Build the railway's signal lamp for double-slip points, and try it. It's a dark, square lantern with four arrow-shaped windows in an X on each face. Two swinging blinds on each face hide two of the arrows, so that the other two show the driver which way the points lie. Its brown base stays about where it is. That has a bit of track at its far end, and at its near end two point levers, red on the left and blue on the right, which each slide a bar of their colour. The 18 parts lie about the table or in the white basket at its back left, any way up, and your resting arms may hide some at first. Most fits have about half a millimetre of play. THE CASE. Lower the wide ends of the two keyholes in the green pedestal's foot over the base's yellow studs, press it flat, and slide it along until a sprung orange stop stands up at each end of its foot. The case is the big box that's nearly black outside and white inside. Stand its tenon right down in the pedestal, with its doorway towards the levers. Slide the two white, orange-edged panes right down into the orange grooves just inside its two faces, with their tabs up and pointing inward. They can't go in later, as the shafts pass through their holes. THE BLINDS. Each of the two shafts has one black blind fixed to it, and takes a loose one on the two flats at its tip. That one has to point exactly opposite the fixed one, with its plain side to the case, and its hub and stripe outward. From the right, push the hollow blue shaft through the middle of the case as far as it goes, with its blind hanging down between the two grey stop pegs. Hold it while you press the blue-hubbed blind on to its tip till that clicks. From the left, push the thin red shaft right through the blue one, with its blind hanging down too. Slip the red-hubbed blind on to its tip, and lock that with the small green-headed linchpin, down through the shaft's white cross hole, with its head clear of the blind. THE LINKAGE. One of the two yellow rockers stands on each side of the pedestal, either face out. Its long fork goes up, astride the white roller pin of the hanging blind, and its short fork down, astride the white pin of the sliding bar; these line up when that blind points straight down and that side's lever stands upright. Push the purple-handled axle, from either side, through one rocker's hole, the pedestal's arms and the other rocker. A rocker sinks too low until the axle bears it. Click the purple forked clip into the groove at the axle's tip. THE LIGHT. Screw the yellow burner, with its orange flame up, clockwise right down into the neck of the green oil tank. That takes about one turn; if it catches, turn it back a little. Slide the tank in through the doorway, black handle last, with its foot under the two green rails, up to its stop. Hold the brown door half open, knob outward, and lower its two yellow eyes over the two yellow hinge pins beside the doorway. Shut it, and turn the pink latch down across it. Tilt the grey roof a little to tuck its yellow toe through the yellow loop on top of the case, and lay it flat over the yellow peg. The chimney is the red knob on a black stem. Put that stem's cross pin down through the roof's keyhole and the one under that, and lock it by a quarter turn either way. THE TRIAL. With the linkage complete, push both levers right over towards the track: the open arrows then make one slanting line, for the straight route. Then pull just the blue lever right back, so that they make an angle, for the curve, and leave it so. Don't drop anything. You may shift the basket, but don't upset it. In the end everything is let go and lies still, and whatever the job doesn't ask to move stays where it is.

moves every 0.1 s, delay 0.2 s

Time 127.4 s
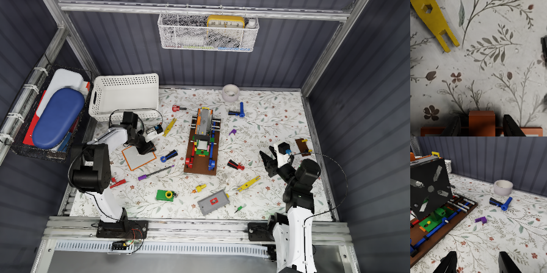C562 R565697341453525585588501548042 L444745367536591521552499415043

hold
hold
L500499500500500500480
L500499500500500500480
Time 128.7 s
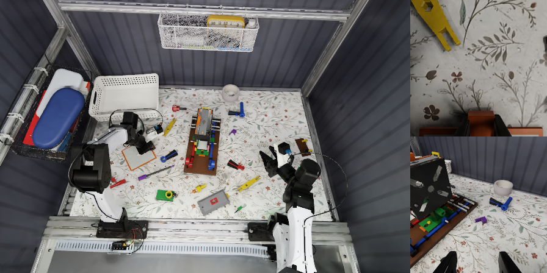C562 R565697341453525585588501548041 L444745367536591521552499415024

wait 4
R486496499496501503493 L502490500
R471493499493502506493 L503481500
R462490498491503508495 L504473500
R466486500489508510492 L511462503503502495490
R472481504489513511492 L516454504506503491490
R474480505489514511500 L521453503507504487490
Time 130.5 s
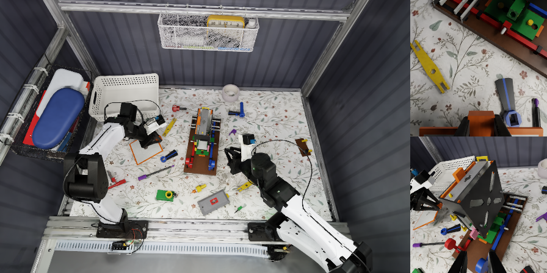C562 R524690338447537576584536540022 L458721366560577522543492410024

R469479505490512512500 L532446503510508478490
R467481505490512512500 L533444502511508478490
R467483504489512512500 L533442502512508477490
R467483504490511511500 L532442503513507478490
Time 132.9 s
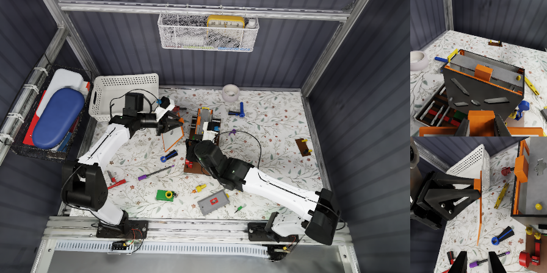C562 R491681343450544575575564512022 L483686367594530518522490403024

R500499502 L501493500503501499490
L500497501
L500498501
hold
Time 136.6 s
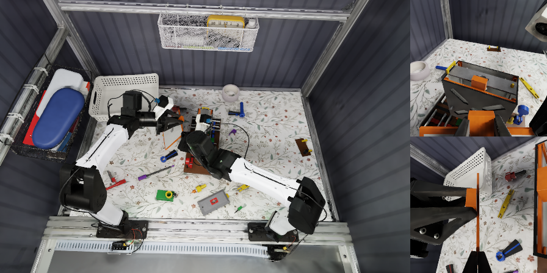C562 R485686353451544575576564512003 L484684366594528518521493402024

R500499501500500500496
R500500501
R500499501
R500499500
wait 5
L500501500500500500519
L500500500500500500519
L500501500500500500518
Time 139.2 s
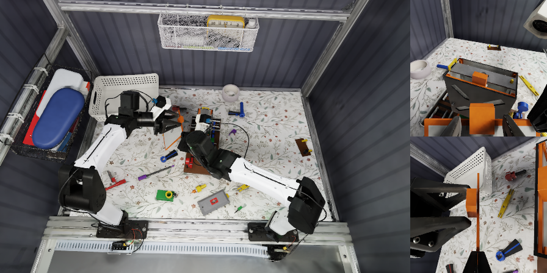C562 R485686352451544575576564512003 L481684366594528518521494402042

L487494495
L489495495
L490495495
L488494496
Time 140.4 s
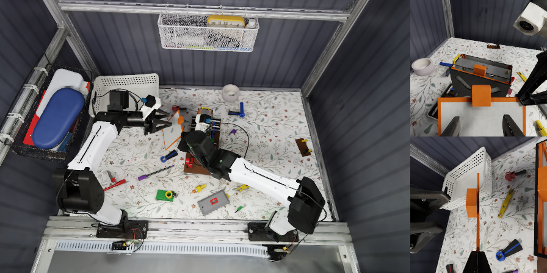C562 R485686352451544575576564512003 L473681364594529518520495402042

L497497499
L499498499
hold
hold
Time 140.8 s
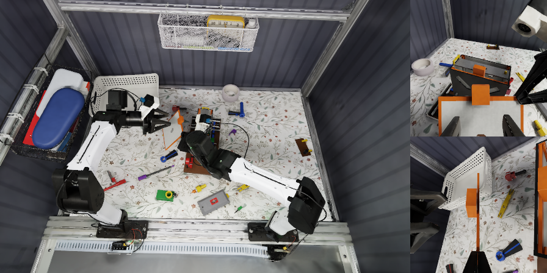C562 R485686353451544575576564512003 L472680364594528518520494402042

hold
hold
R504486496501503495498 L492503497500497500500
R508472493501506489498 L483505492500495500500
R511469493502507488498 L482506491500495500500
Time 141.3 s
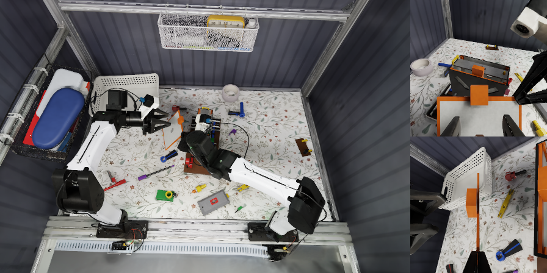C562 R485684353452545575577563511003 L471680364594528518521494402042

R515471491502509484498 L481511487500490500500
R521482490500510478498 L481516485500486500500
R521490492499510478498 L483517487500486500500
R521489494500510476498 L479514494502483501500
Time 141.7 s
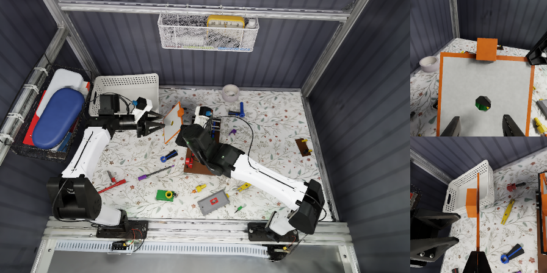C562 R487669351458545579581558509003 L465682359593527525528493404042

R523493494499511473498 L477515497503480502500
R520499494499509474498 L479519498500481502500
R524495495500509473498 L477517497501480502500
R529492496500510471498 L475516498501478502500
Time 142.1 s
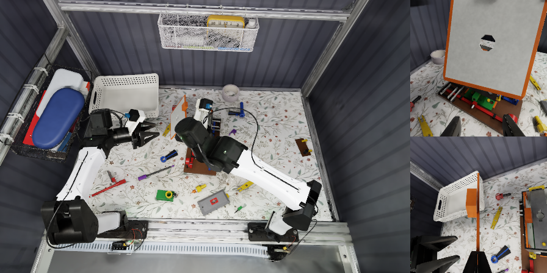C562 R490656349472549583589546503003 L459685353587526541544495410042

R525494498500509474498 L477518498500480502500
R530497504500509473498 L476517497500479502500
R537502509500509470498 L474518497501478501500
R533504512500508472498 L476519498500480501500
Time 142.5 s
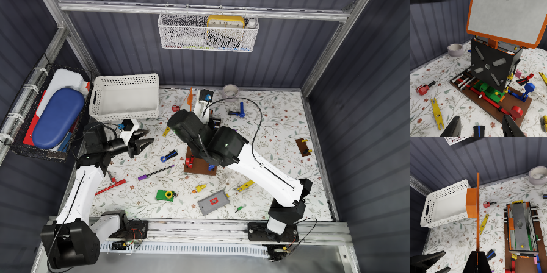C562 R496647348485551585595532498003 L453688350579525556558498419042

R533513516500508473498 L476517497500480501500
R532520517500507474498 L477514500500481501500
R527522518500506476498 L477517498500482501500
R522519515500505479498 L480515499499484500500
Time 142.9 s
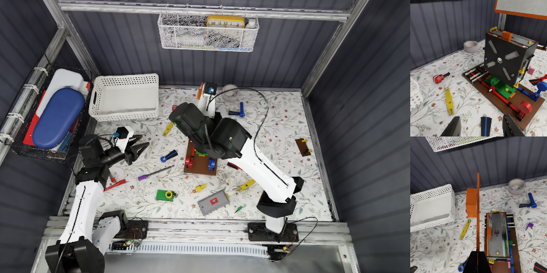C562 R504647353499552585599514493003 L447691346569525568571499429042

R516513509501504486498 L481515500499485500500
R512513505502503490498 L483514501499487500500
R508515503502503492499 L484514501499488500500
R507510502503503495499 L485512502499489500500
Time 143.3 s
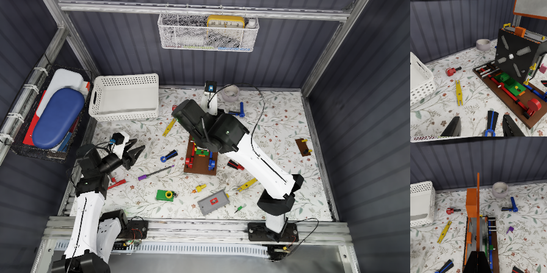C562 R508653355506554584600502491003 L443694344562524575577499437042

R507505503504503497499 L486512502499489501500
R508505503503503498499 L486512501499489501500
R508506503503503498498 L486513501499489500500
R507504502503503498498 L488512502499491500500
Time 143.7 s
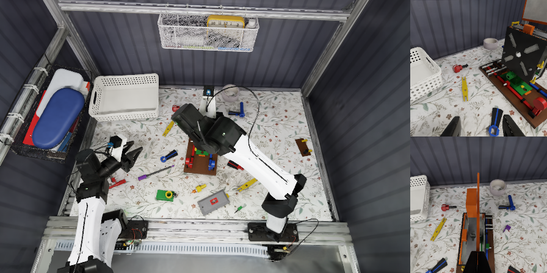C562 R508655355506554584600501492003 L441694343557524578581500441042

R506503501503503497498 L490511504498493500500
R505501501502503497498 L492508505499494500500
R506501501502503497498 L493508505499495500500
R506501500502503496498 L493508505499495500500
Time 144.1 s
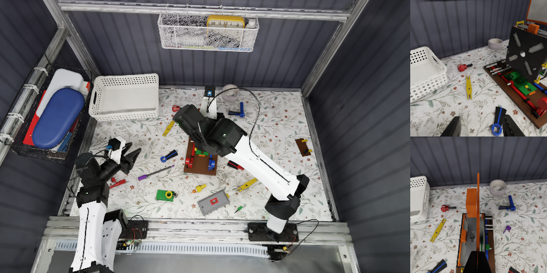C562 R508656356506553584600502491003 L440695342555523581583501444042

R506501500502503496498 L493508505499495500500
R506502500502503497498 L494507504499496500500
R505503501501502497498 L496504503499497500500
R504502500 L497502502
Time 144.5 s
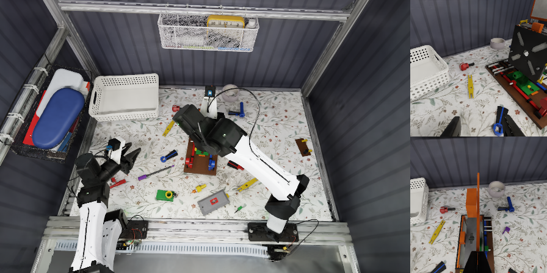C562 R509656356509552585599500490003 L439696343552523582584500446042

R502499500
hold
hold
hold
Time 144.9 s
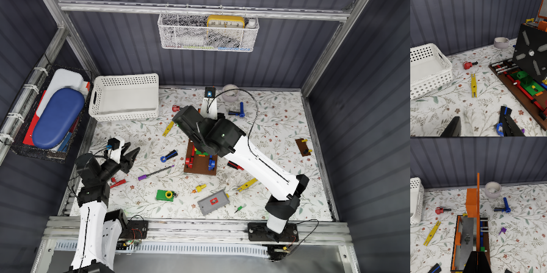C562 R510656356510551585599498489003 L438697344551524583585500448042

hold
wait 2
R498502498501499501498
R497504496
R498504497
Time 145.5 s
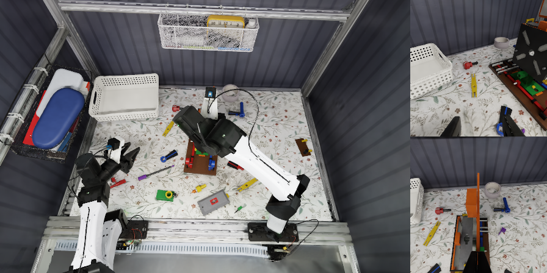C562 R510657356510551585599498489003 L438697344551524583585500448042

R497501499
R497502499
R497503499
R498503499
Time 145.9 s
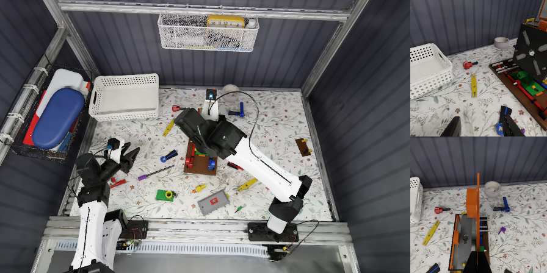C562 R511659356510551585599499489003 L438697344551524583585500448042

R497502499
R497501499
R497500499
R498499498
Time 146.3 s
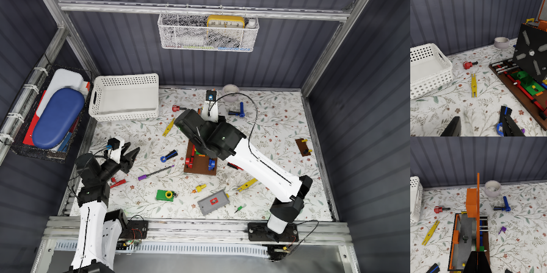C562 R510660356510551585599499489003 L438697344551524583585500448042

R498499498
R498499498
R498499498
R498499499
hold
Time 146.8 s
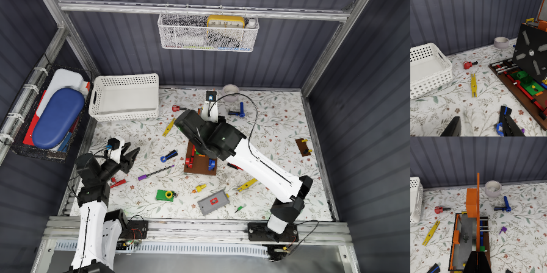C562 R510660356510551586599499489003 L438697344551524583585500448042

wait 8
R500501500
R500503500
R500504500
R500506500
R501508499
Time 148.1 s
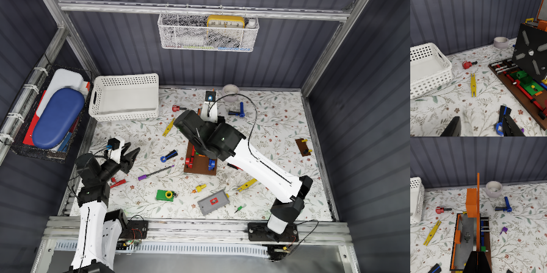C562 R510660356510551586599500489003 L438697344551524583585500448042

R501510499
R501508499
R501504500
R500502500
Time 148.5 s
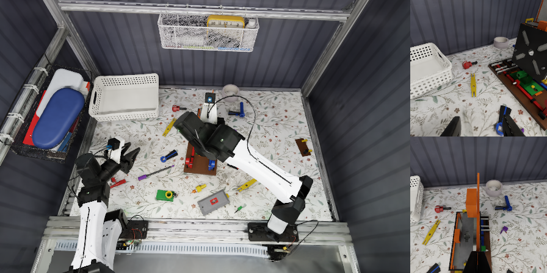C562 R510662356510551586599499489003 L438697344551524583585500448042

hold
R501502499
R501502499
R501502499
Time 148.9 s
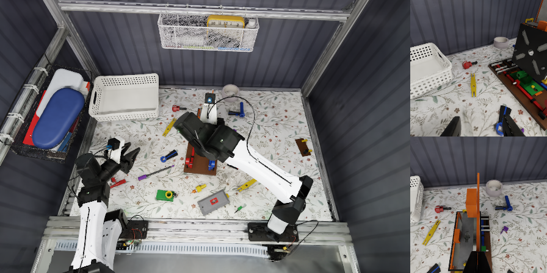C562 R510662356510550586599499489003 L438697344551524583585500448042

hold
hold
hold
R500510500
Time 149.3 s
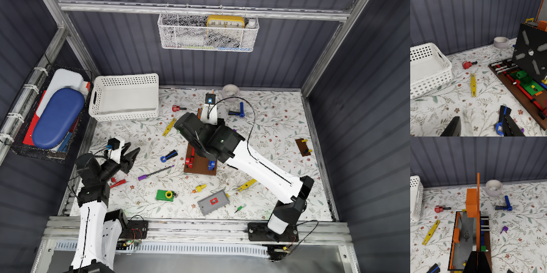C562 R510662356510550586599499489003 L438697344551524583585500448042

R500520500
R500527500
R498528501
R498528501
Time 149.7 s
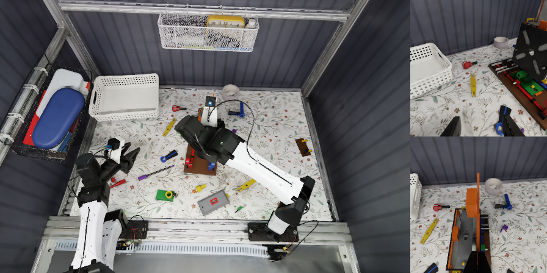C562 R510668355510551586599499489003 L438697344551524583585500448042

R498529501
R499530501
R499528501
R499520501
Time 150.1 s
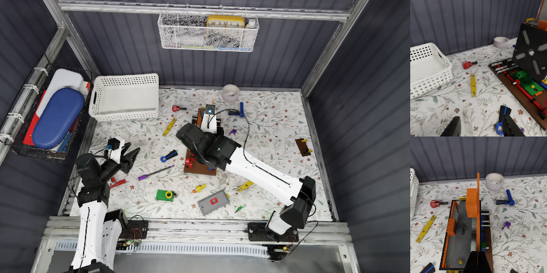C562 R510678355510550586599500489003 L438697344551524583585500448042

R499516501
R500514501
R500514501
R500512501
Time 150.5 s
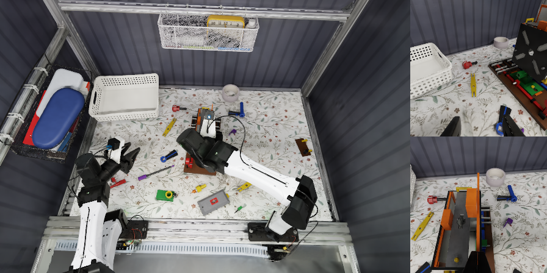C562 R510683355510550586599500488003 L438697344551524583585500448042

R500510501
R500509501
R500509501
R500509501
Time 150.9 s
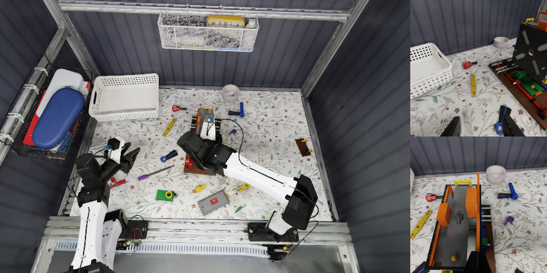C562 R510687355510550586599500488003 L438697344551524583585500448042

R500508501
R500505501
R500502501
hold
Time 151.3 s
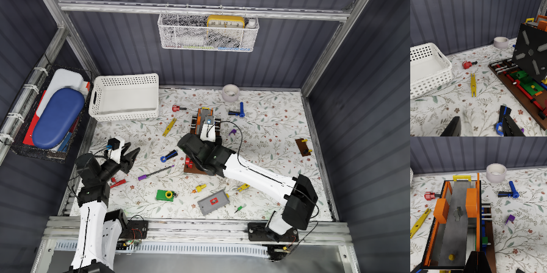C562 R510689355510550586599500488003 L438697344551524583585500448042

hold
hold
hold
R500501501499499501514
R499501500499499501510
